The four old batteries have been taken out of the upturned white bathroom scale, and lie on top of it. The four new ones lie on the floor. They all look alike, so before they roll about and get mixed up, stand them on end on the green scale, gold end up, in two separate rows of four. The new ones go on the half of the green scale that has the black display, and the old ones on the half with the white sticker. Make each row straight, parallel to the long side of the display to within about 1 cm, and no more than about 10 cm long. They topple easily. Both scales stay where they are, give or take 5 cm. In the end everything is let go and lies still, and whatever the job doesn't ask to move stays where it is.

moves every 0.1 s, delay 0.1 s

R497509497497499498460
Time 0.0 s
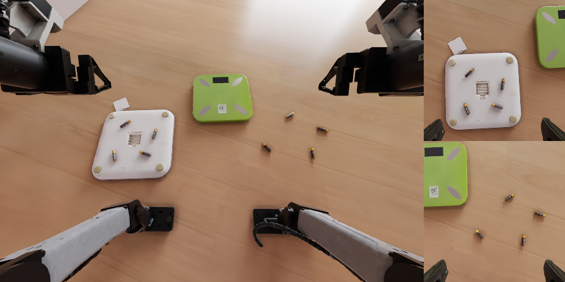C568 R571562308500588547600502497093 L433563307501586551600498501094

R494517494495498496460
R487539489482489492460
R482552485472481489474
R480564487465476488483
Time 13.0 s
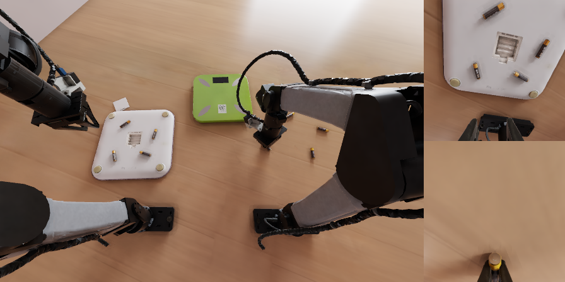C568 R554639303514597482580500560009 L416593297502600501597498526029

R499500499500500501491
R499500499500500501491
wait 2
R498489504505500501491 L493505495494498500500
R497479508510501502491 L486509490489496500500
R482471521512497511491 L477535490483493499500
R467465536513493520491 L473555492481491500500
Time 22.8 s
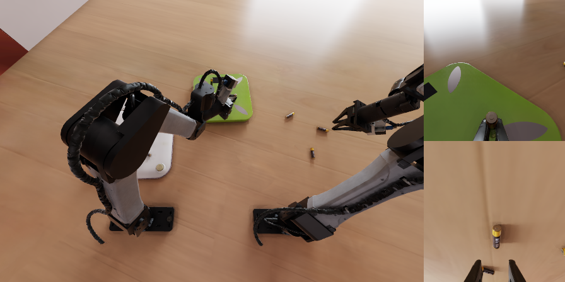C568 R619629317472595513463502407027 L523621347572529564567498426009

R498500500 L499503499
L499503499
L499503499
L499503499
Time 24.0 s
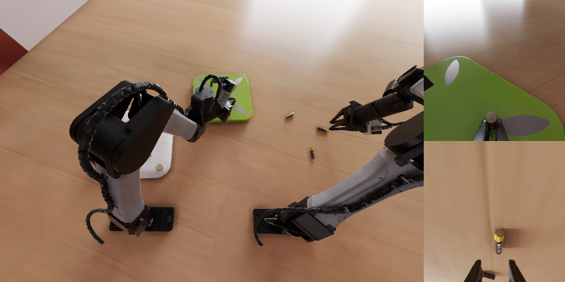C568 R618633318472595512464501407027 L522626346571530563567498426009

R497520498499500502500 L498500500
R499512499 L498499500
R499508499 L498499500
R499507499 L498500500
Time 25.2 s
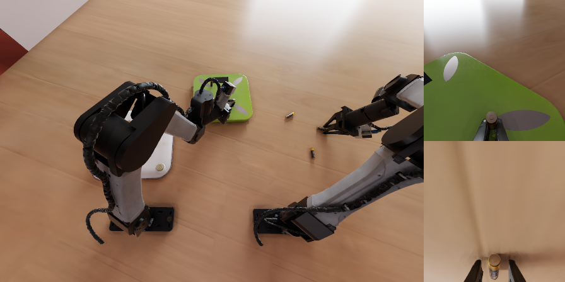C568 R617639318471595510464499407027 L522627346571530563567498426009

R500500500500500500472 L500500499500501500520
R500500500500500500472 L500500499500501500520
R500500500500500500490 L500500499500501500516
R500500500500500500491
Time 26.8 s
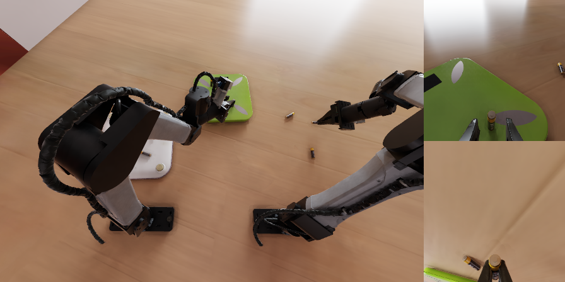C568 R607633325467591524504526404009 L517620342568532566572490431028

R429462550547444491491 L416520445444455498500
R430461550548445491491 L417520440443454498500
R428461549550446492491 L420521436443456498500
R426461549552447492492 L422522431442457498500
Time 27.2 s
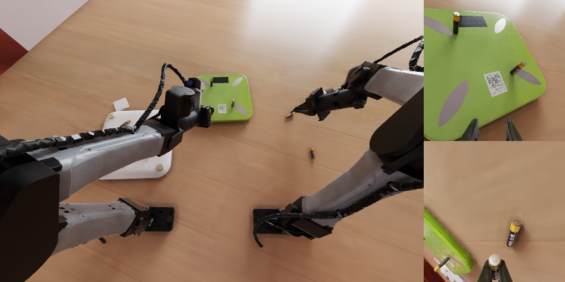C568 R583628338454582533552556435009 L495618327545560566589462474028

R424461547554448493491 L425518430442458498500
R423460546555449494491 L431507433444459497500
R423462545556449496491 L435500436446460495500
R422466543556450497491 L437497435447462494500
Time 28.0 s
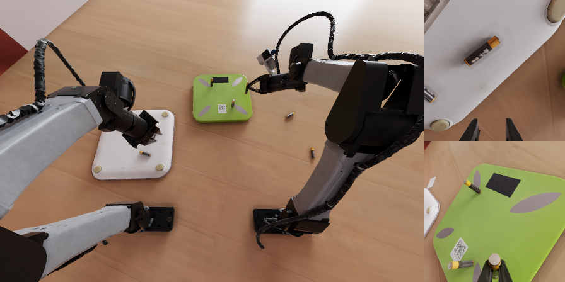C568 R537620361424556533564556553009 L453620301520597514563476574028

R433483530553460507491 L463505466473481496500
R441488525548465508491 L474505475483488498500
R458494518535475508491 L489500480490496499500
R472498514524483507491 L497497484492499500500
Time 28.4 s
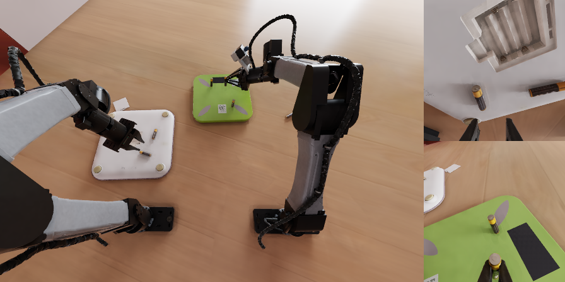C568 R513621373410539520529520594009 L437624295524597494539496592028

R485493508516489506491 L501497484492501500500
R492488505511493505491 L501497484492500500500
R494483502508495504491 L501496484492500500500
R495483501507496504491 L501496485492500500500
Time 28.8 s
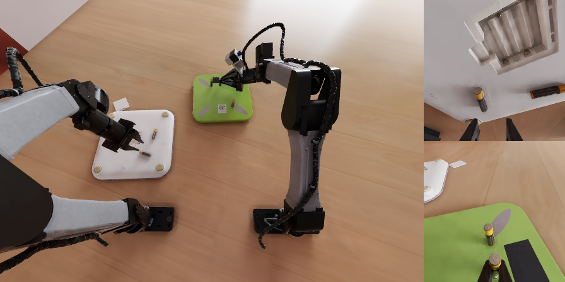C568 R509624375408535516520509598009 L437625294525597494539496592028

R495484501505496504491 L501496486493500500500
R495484501505496504491 L501497489494500500500
R496486501504497504491 L501497493496500500500
R496493500502498503491 L500497496
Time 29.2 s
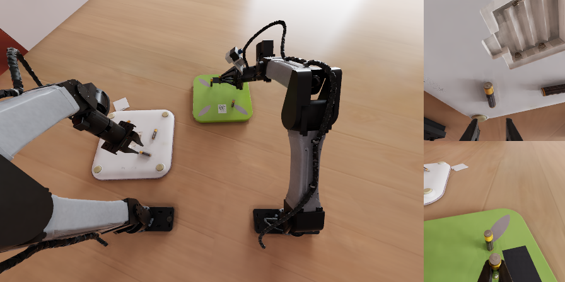C568 R509622375407533516518506598009 L437624292525596489539500592028

R498498499 L500498499
hold
hold
hold
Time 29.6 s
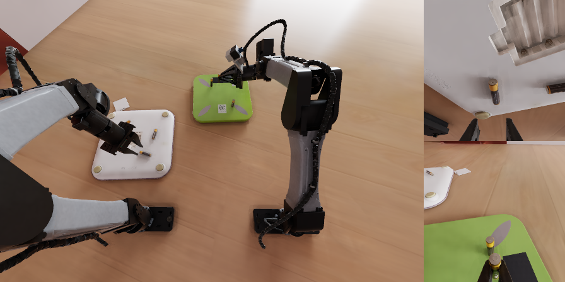C568 R508620375406531514516504599009 L437623290525596487539502592028

hold
R500502500
hold
R500502499
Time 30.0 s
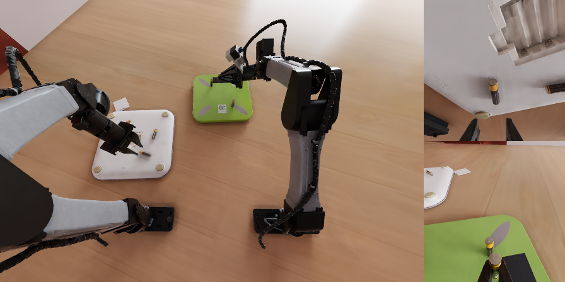C568 R508619375406530514516503599009 L437623290525596487539502592028

R500502499
R500502499
R500502499
hold
hold
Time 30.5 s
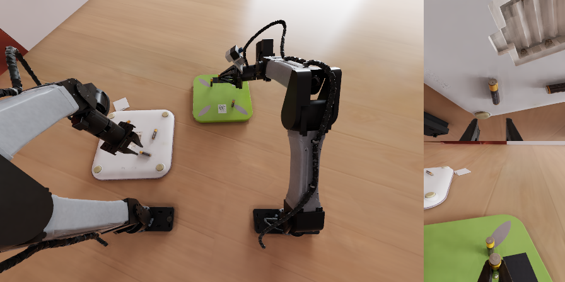C568 R508620375406530514516504599009 L437623290525596487539502592028

hold
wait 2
R498506502 L498509507503496501500
R496512503502501499491 L496519513505492501500
R496515502501501499491 L497525509503492501500
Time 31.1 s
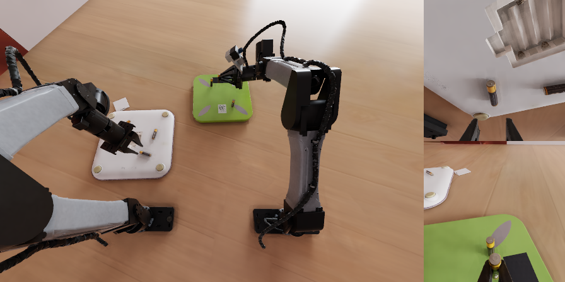C568 R508620375406530514516504599009 L437624291524596488539502592028

R497517500499500499491 L500530500500493499500
R499513501 L503524494497495498500
R501510502 L504517491497497498500
R501506503 L504510493497498498500
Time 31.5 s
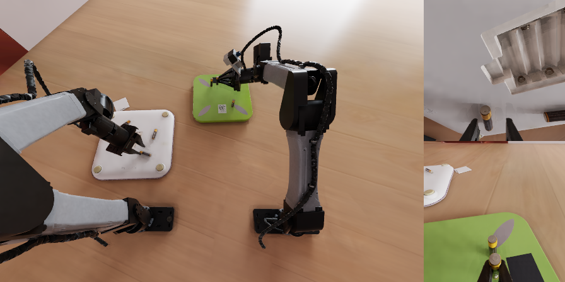C568 R506623375406530514516505599009 L436631293524597491534500594028

R501505503 L504507493498498498500
R501504503 L503506494498498498500
R501505503 L504505493497499498500
R501504503 L504505493497499498500
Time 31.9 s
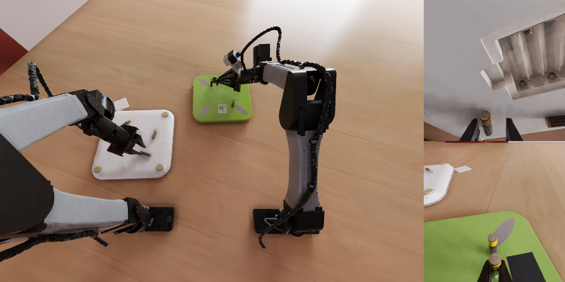C568 R506624375406530514516505599009 L436632293523597492533500594028

R501502503 L504505493497499498500
R501499502 L504504493498499498500
R501497502 L503503496
R501498501 L501501498
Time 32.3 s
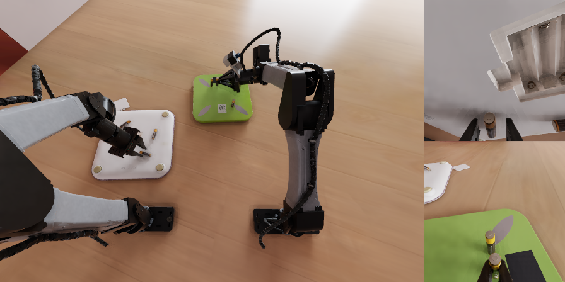C568 R506625375406531514516505599009 L437633291525596490533502594028

hold
hold
hold
hold
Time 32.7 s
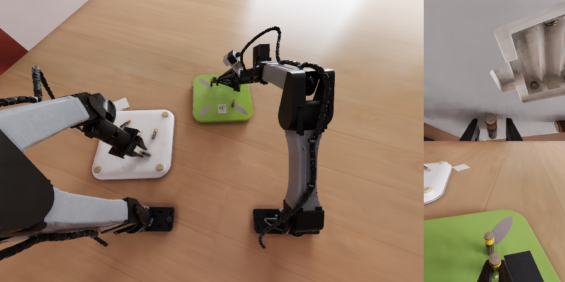C568 R506624375406531514516504599009 L437633291525596490532502595028

R501500499500501500519 L500500500500500500472
R501500500500501500519 L500499500500500500472
R501500500500501500516 L500499500500500500489
L500499500500500500492
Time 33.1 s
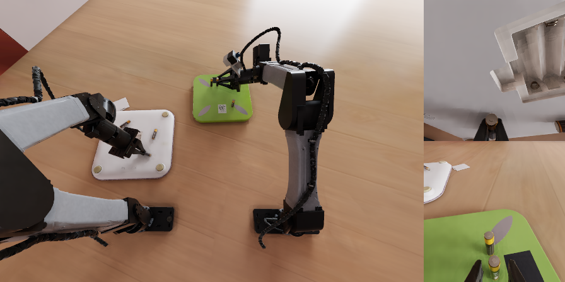C568 R506625375406531514516504599027 L437633291525596490532502595009

L500499500500500500492
L500499500500500500492
R500497500
R500496500
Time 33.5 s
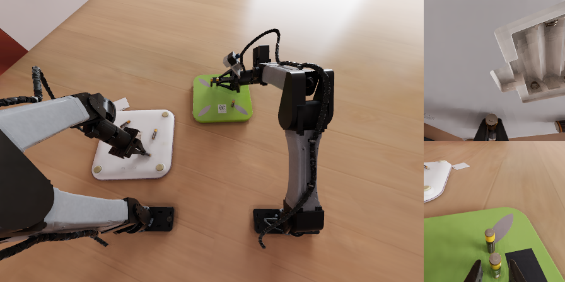C568 R507626375406531514517505598027 L437633291525596490532502595009

R500481500503500500500 L498489505505500502492
R500467501506500500500 L497479509511500504492
R500458501508499500500 L505472526524510507492
R500452501509499501500 L514470541534520509492
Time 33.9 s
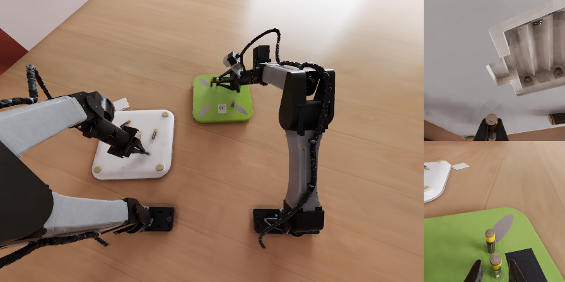C568 R507624375406531515517504598027 L436630293524597495532497595009

R511463501493513498500 L531471552544533512492
R522476502477526495500 L543472559552542514492
R542489490462538492500 L552469560557546515492
R560494484455545490500 L555464563561547516492
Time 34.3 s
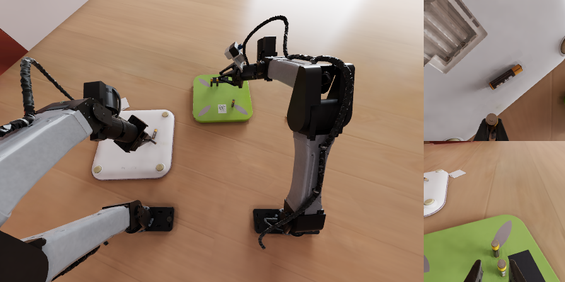C568 R509616373410537522529514595027 L446624303518595527561468572009

R573500472452548489500 L559458564563547516492
R577503466450548488500 L563453564566547516492
R576508459449547488500 L566449561568547515492
R574512453447546488500 L570445557570548515492
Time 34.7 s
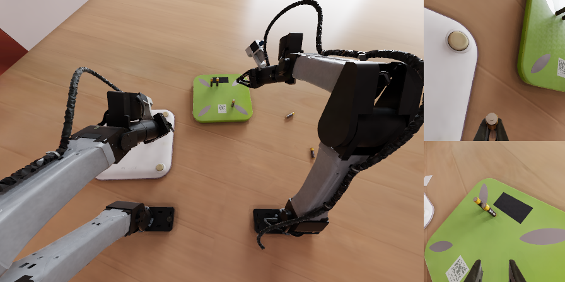C568 R528615366427557537565542563027 L461621314527578556586454522009

R573514448447546488500 L574450552568548514492
R572514444446546488500 L578454547567547514492
R572508447448545488500 L579466546560543511492
R571502450450545487500 L579474546553538509492
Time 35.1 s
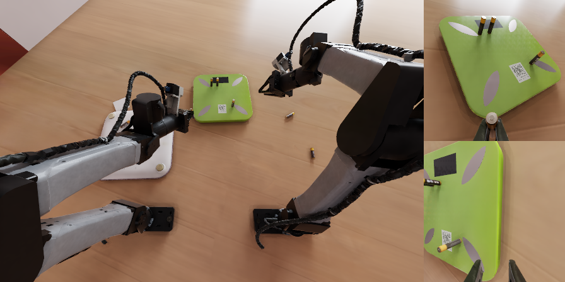C568 R555620352453584528587550494027 L483620328554549568584472453009

R568507453451544488500 L574477549540526504492
R565519452449544489500 L570478548529515500492
R556529457452539491500 L556482534520508498492
R548529464457535493500 L543493522513505498492
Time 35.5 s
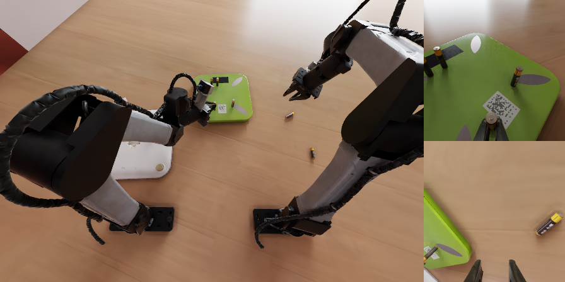C568 R577619343472596509576528441027 L505624341569537562569491428009

R532527478470524495500 L523493513510502498492
R520525489480515497500 L513489510510500498492
R508516491487508499500 L509481510511500497492
R503508492491503500500 L509481509510500497492
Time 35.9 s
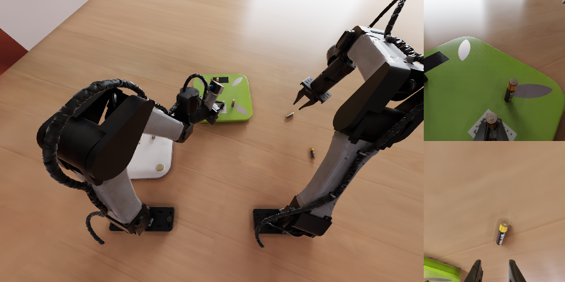C568 R589628340476597491558507419027 L511627344571537561567493426009

R500503491493501500500 L509482508510501497492
R500502491494500500500 L509482508510501497492
R500503491494500500500 L508483507509501497492
R500503492494500500500 L506486506507500498492
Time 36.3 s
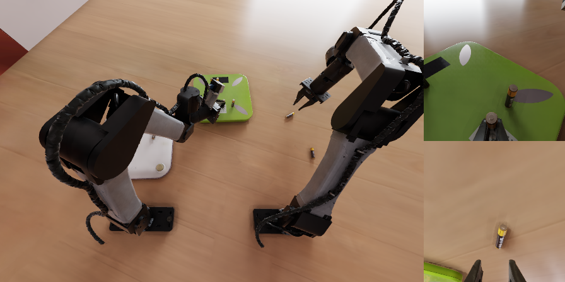C568 R589628340476596490556505417027 L512626345571534562567495426009

R500504493495499500500 L503490504505500499492
R500504495496499500500 L501495502
R500502496
hold
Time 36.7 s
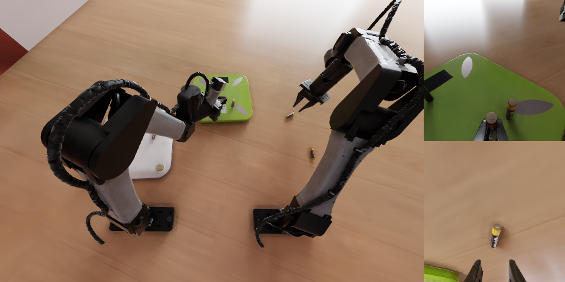C568 R589629338476596485556501417027 L513622346572529563567498426009

hold
L500502499
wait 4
L500502499
hold
R499510504501505500500 L502507500
R498519508502511500500 L504512502500500499492
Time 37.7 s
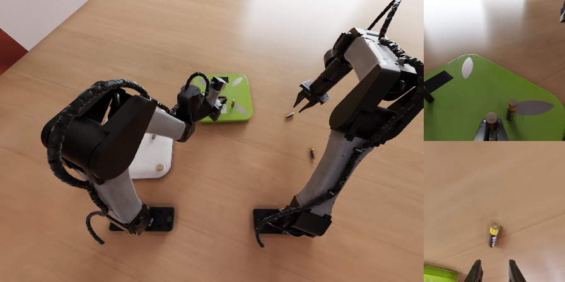C568 R589629337476596485556501417027 L513622346572529564567498426009

R497526505500511501500 L504514501
R496529501498509501500 L503511501500500499492
R496522499498506502500 L502500502
R496518497498504502500 L501498501
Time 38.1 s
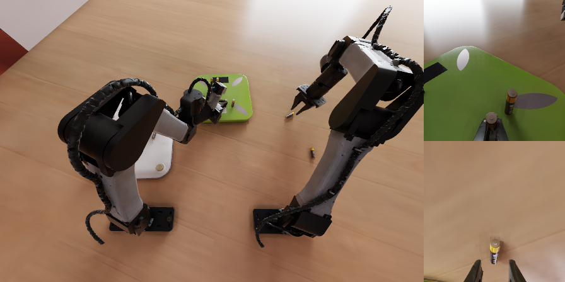C568 R589635338476596485550499413027 L514628346572531563566498425009

R496512498499502502500 L501498501
R496508499499502502500 L501498501
R496506499 L501498501
R496506499499502502500 L501499501
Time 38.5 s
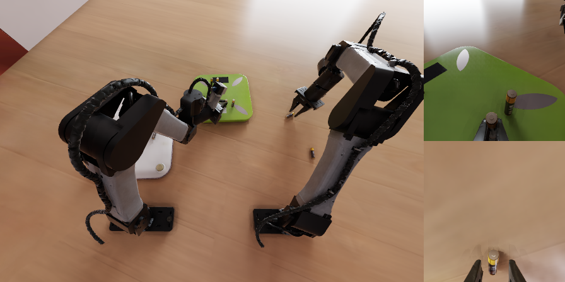C568 R589638337475596484549498413027 L514628346572530563566498425009

R496505499 L501498501
R496504499 L500498501
R497504499 L500498501
R497504499 L500498501
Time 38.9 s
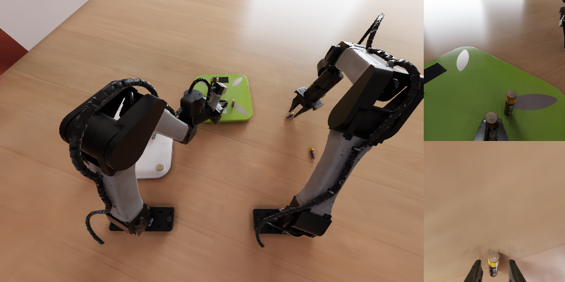C568 R589638337475595484548498413027 L514628346572530563566498425009

R498503499
R499501499
hold
hold
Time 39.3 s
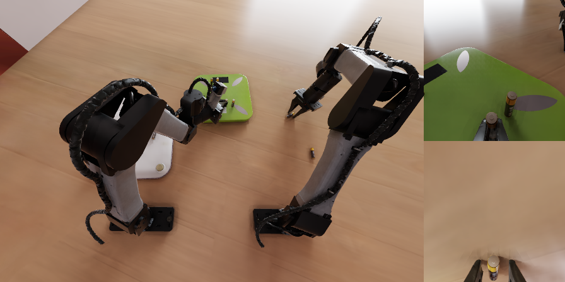C568 R588639337473595484548498412027 L514627346572530563567497425009

hold
R501499501501500500472 L500500501500500500520
R500499501501500500472 L500500501500500500520
R500499500501500500490 L500500500500500500516
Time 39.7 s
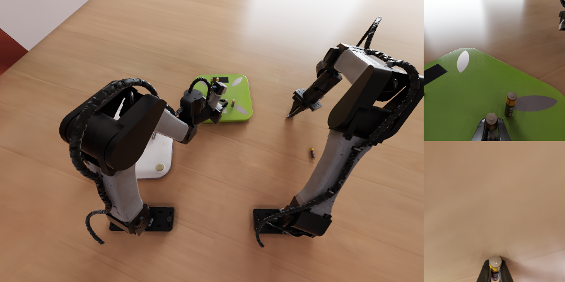C568 R588639337473595484548498412010 L514627346572529563567498425012

R500499500500500500491
R500499500500500500491 L499502499
R500499500500500500491
L499502499
L499502499
R502489503503500499491 L499488500502500499500
R503478505506500498491 L500474500505500498500
R495471522522486500491 L500465500507500497500
R487464539538472502491 L499457500508500496500
R470455550551460504491 L483481487493498504500
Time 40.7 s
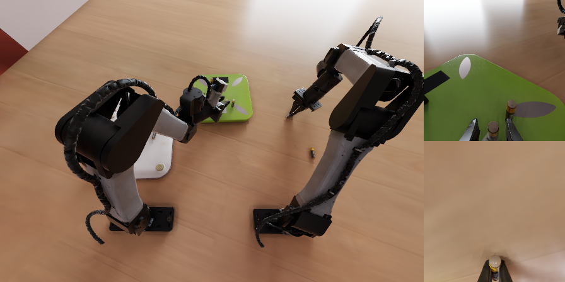C568 R587638338473595488551504414009 L515623347572526564567499425028

R456450558559452504491 L466510474477495513500
R443451555560449504491 L450524461463492520500
R437452553560448505491 L437529457457488524500
R436454549559449505491 L431526452455487525500
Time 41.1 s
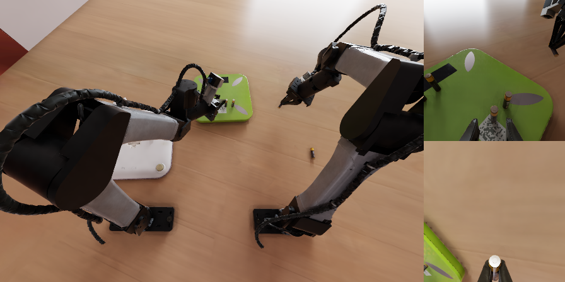C568 R573629348464591519578541452009 L507618341567541562570493429028

R435454547560450506491 L431522449454487526500
R434455543560450506491 L430516448454487527500
R432455539560450507491 L428511444453487527500
R432457536560450508491 L422507438450486529500
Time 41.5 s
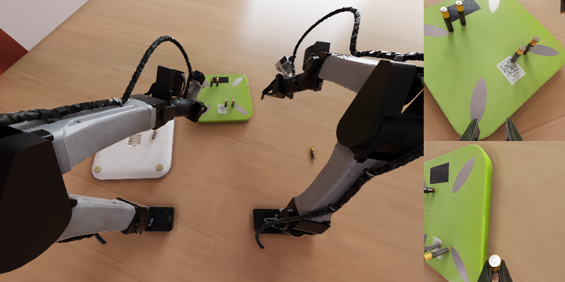C568 R556625357446577534583556506009 L491620333549571551580485442028

R432464531559450509491 L417504433447485531500
R434479527555451509491 L414502434444484532500
R436486525553452510491 L412505434441483533500
R442489524548457509491 L418511443446485529500
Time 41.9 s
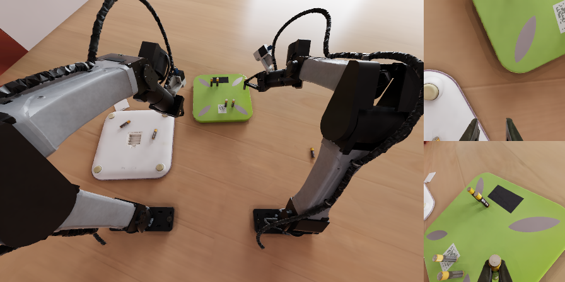C568 R533619367420550533556541572009 L466618324518597518594489467028

R449491521544461509491 L426510453453486525500
R463497517533472507491 L447510465467490516500
R475503513522481506491 L463510474479493509500
R487502504512489504491 L480503476487497505500
